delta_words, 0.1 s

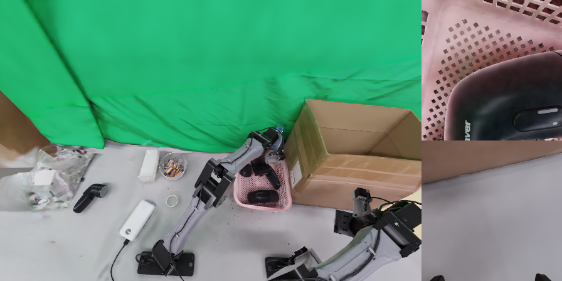R 463 644 166, 28 90 33, 92 -15 -36, 67. L 238 762 441, 25 97 6, 18 2 -98, 59. Camera 817, 1 78 63, 100 -1 0

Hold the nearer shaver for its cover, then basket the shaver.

R left 26 down 13 near 5 tipnear 1 ccw 2 tipleft 6 open 1 L left 5 down 22 away 6 tipaway 2 ccw 2 tipleft 2 close 10
